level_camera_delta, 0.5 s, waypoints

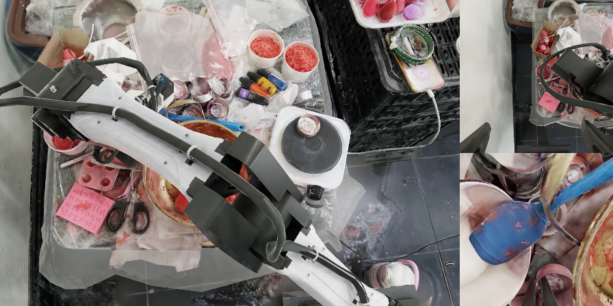R -127 653 222, 18 97 17, 77 -3 -64, 4. L -282 361 144, -2 88 47, 100 -2 9, 92. Camera 678, 5 95 30, 100 -5 0

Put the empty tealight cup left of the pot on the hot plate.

R483470506503500503496 L500500500500500500500
